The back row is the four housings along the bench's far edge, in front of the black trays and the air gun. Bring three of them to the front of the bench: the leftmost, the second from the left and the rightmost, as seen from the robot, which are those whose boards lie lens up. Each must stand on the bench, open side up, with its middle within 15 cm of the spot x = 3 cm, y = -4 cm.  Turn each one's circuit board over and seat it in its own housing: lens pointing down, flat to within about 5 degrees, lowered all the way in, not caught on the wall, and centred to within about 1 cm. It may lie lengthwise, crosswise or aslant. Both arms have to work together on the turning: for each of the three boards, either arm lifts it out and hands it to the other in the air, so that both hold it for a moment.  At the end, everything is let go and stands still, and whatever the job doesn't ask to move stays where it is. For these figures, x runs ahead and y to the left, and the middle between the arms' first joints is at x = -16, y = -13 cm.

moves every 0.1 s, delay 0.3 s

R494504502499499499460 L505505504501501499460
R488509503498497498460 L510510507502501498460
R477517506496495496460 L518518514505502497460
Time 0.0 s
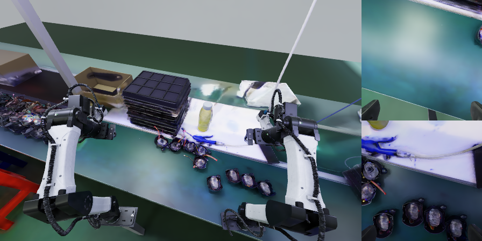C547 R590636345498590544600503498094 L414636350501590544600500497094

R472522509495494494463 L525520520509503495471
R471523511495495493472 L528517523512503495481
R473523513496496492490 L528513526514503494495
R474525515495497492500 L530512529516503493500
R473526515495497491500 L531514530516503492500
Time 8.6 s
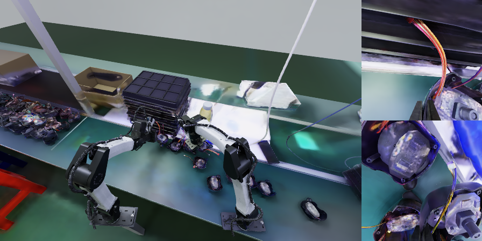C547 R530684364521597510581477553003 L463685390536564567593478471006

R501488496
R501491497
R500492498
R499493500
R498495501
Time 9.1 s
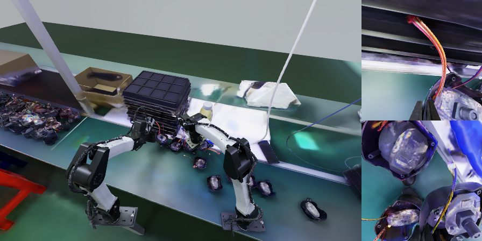C547 R530682363521597509581477554003 L463685390536565567593478471006

R498498501
hold
hold
hold
hold
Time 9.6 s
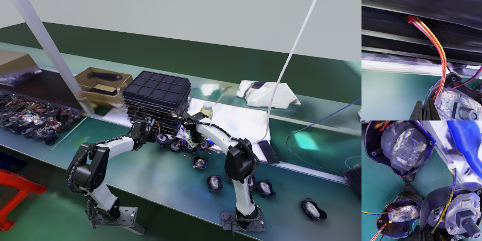C547 R530679363520597511582478553003 L463685390536564567593478471006

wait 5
R498499494 L499502493501502500495
R496496488 L497502486501504500495
R492489475 L494504471500508500495
R490483463 L493504458501512500495
R490483457 L492502457501513499495
R491484454498500498498 L493503456502515499495
R494488454497501497498 L494505454501516499495
R495490453496501496498 L495509450500517499495
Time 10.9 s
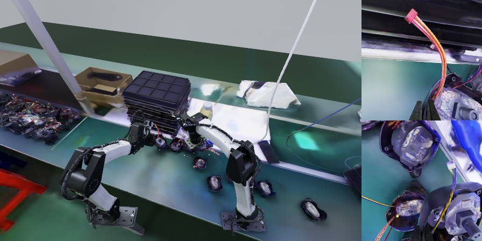C547 R526674357517598513582478553003 L461685380540565565591479465006

R493492452496500496498 L495509448499518499495
R491493452497499497498 L495512445498519499495
R491495452497498497498 L495515443496519500495
R489499452497497496498 L496517440495519500495
R488502453497496496498 L497518439495519500495
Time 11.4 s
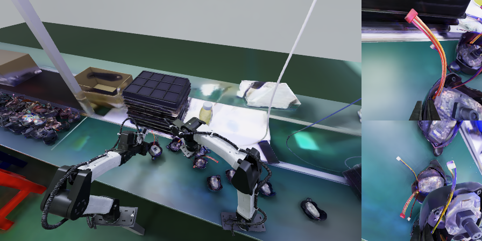C547 R520667341516598514580478555003 L456684366549561562585480451006

R487505454497495496498 L497519438494519499495
R487507455497494496498 L498520441493518499495
R487508456498494496498 L499521444493518498495
R489509460498494496498 L502522448492517498495
R491519463498495496498 L504523455492514497495
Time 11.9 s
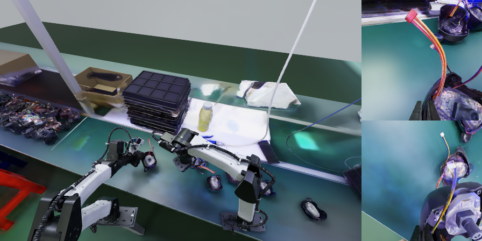C547 R511666325515598515575479563003 L451685350557561555577484438006

R493528467498495496498 L507523461492512497495
R495529474499497497498 L507521468493509496495
R490534481500497500498 L507520474493507496495
R488540487 L507518479494506496495
R489545488501498502498 L507518481494505496495
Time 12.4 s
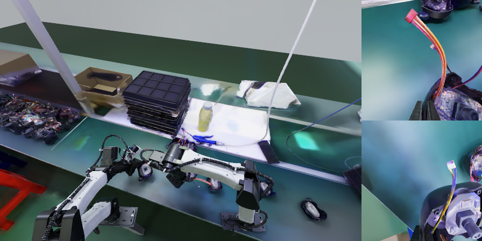C547 R507671311519597514567477570003 L449689341561563547570484431006

R488548488501498502498 L507519483494504496495
R486550489501497503498 L507519484495504495495
R488539492501498503498 L506516486495504495495
R490535495 L506513488496504496495
R492532496 L506511489497504496495
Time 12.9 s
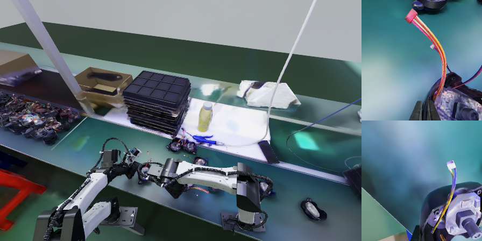C547 R505684306518597515565477572003 L449692338562564545569483430006

R496533496 L507510489497504496495
R499533496 L507510488496503496495
R500531496500499497498 L507510487496503496495
R500529496500499496498 L506511486495503496495
R501526496500499496498 L506511487495503495514
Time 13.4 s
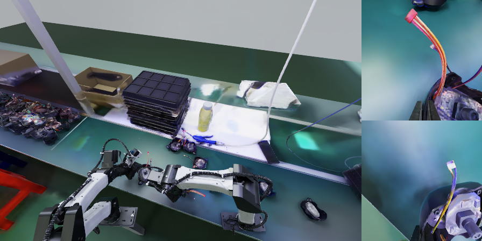C547 R502691305513598516566479572003 L449693339562564545569483429006

R502524496500500496498 L506508489496503496500
R503522497500500496498 L504504493498502497500
R504520497500500496498 L502502496499501499493
R504520496499499496498 L501502497499501499507
R505520496499499495498 L500502498499501500510
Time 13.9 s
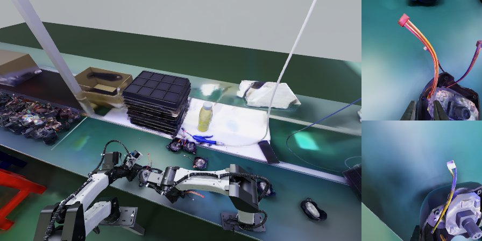C547 R501693305513598516566479572003 L451695336565563542567479429018

R505520496499499495514 L499499498499500500508
R504517497500499496506 L497496499
R502510498500499498506 L494488498
R500503500 L492480497
R499501501501500500510 L487470496
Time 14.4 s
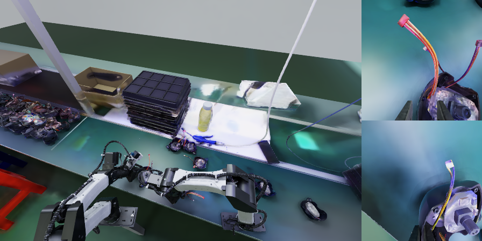C547 R502697304516597515565478573011 L451695336566562542566478428026

R500501501501500500507 L485465493
R500497500 L491470491499501501500
R500494500 L499476490497502502500
R500488499 L515486501497501503500
R499482498 L526492513499500504500
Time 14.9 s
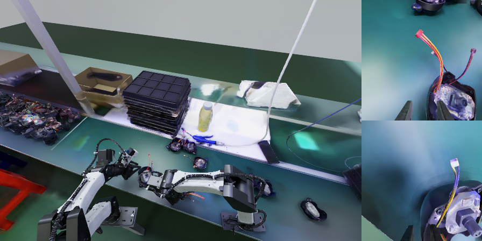C547 R502698304516598515565478573017 L445686336564562545568480429026

R498477498 L529496522500497505500
R498470497 L524496534503491506540
R500467497 L522497542504488506540
R502465496 L524497547505487506540
R504471497 L515492543506487505529
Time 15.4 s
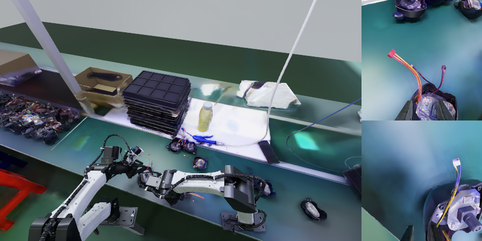C547 R500695303514598516565479573017 L456684336567564538562481424045

R505471497500501499500 L517486546509487505519
R506471497501502500500 L521483548511488504505
R505467497501502503500 L529486549510489505500
R504469497501502503500 L520487542509489504500
R504470499502502507500 L520486543510489503500
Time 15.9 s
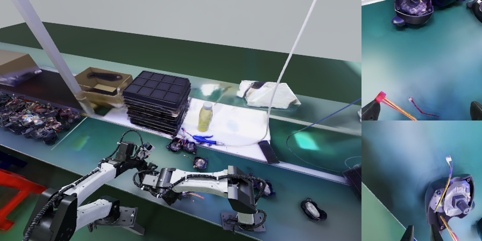C547 R499689302515598516565478573017 L467688345561569539566484426093

R503469499504503512500 L522486544510489503500
R502469499504504514500 L527487545510490504500
R502474500504504514500 L523487540509490503500
R498480502505504514500 L519486537509490502500
R497484502505504514500 L515486533509490502500
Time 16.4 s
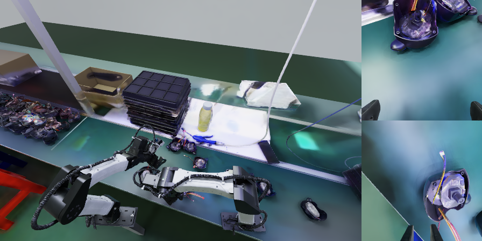C547 R500684301510598517568481570017 L477690355555572542569490428093

R496484502505503514500 L514487531508491502500
R495482503505503514500 L512487528508492501500
R494482505505503513500 L510487526507492501500
R495483505505502512500 L509488523507493500500
R495483505505502511500 L510488522507493500500
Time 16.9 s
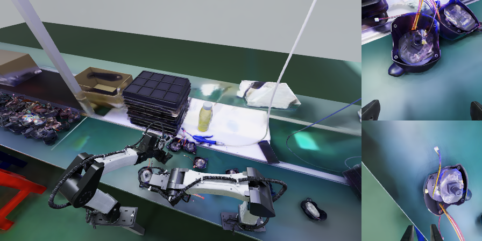C547 R501682300500598519573487567017 L484690362552572546571494430093

R496481505507504515500 L509488521506494500500
R495478505508505520500 L509487521506494500500
R495478505508505519500 L506486520506494500500
R492477506507504517500 L504488517506494500500
R490481507506503513500 L503489515506494500500
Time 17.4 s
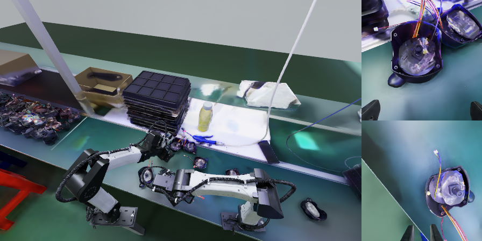C547 R501681300492597522576492565017 L486690365551572547572495430093

R493485506505502509500 L503490514505494500500
R495486506504501507500 L503490514505494500500
R495485505504501507500 L503490514505494500500
R496485505504501506500 L502490513505495500500
R497487504504501505500 L501492510504496500500
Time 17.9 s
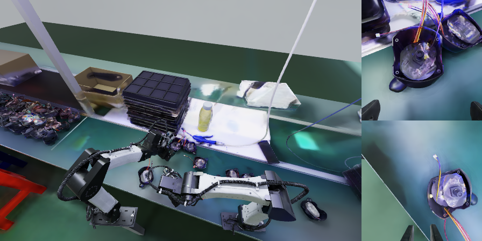C547 R500680300484595525578497562017 L487689366550571548572496431093

R498491503502500504500 L500496506502497500500
R498495502 L500499503
R499498501
hold
hold
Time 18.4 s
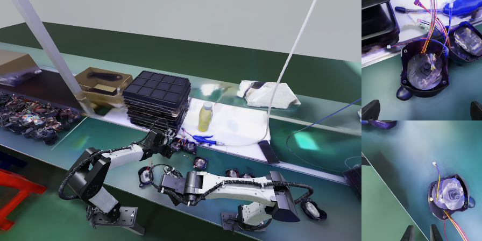C547 R499676302479593528579499562017 L487687369548569554576499434093

hold
L502503501
L504506503
L508514508
L512519512
L514521514
L514519515
L512514514
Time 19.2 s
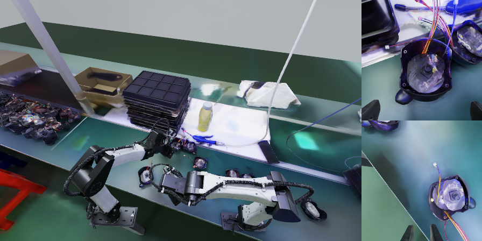C547 R499676302478593528579500562017 L489691371547570553576499434093

L510510513503500498500
L508508510503500499500
L507508508
L505505506
L503503504
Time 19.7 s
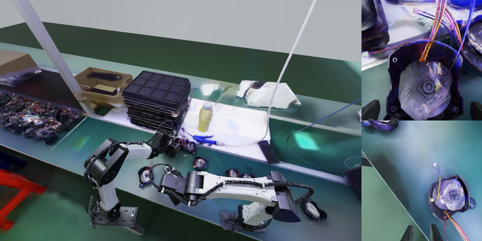C547 R499676302478593528579500562017 L493699376547570553575499434093

L501501503
L501500502
L500501501500500500485
L500502500500500500485
L499502500500500500485
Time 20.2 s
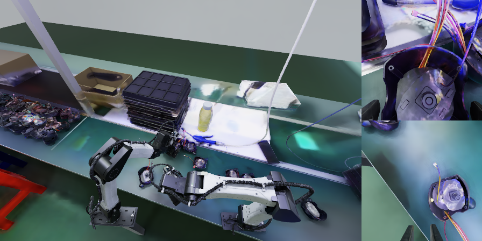C547 R499676302478593528579499562017 L495700377548569554575499434093

L499502500500500500493
L499502499500500500488
L499502499500500500488
L499498499500500500489
L499494499
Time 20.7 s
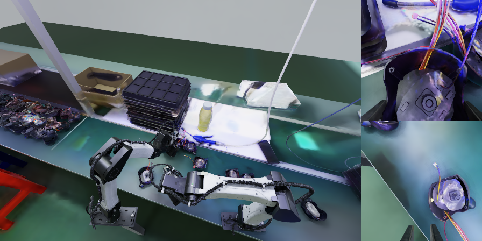C547 R499676302478593528579499562017 L495700377548569554575499434077

L499482499
L499470499
L499458499
L499446499
L498445498
L497451496
L495468494
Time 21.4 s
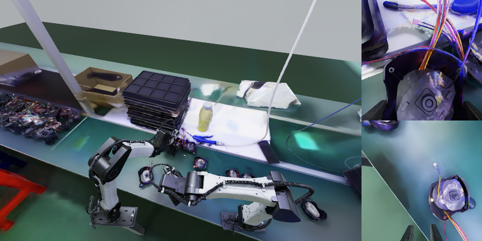C547 R499676302478593528579499562017 L495695378548570553575499434077

L494480493
L495485493
L496484494
L497482496
L497481497
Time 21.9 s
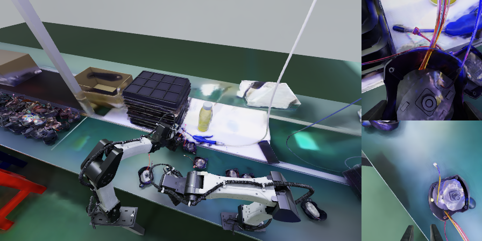C547 R499676302478593528579500562017 L496687378548570553575499434077

L498481498
L499486500
L500494500
hold
L499504499
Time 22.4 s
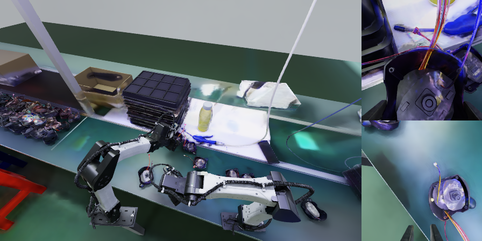C547 R499676301478593528578500562017 L495682378548569554575499434077

L499503500
L500502500
L500502500
L500502500
L500502500
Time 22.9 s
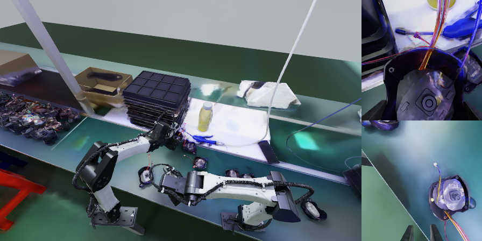C547 R499676301478593528578500562017 L495682377548569554575499434076

L500502500
L500502500
L500502500
L498505494
L495508488
L491515476
L488517467
L491511468503500498490
L493507470504500497490
L493507472505499496490
L493508474505499496490
L493510477504499496490
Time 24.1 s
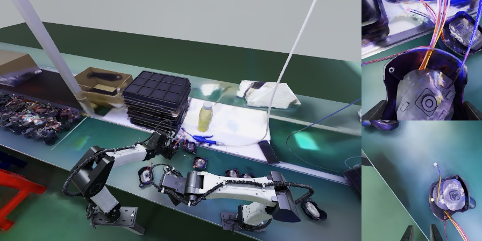C547 R499676301478593528578500562017 L489691364546573550575499433076

L495509481504499496490
L498508490505498496490
L501506496505499496490
L503504502505499496490
L503506503504499497490
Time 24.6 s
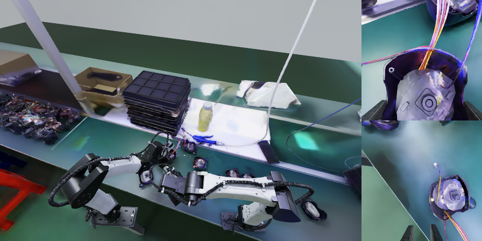C547 R499676301478593528578500562017 L485698353546573550574499433076

L502509502503499498490
L501512500
L500513499
L500511498
L500509499
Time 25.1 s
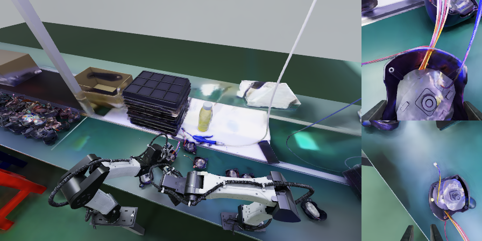C547 R499676301478593528578500562017 L486698354548569554575499434076

L500509498
L499510498499499500507
L499510498
L499509498499500501514
L500505499
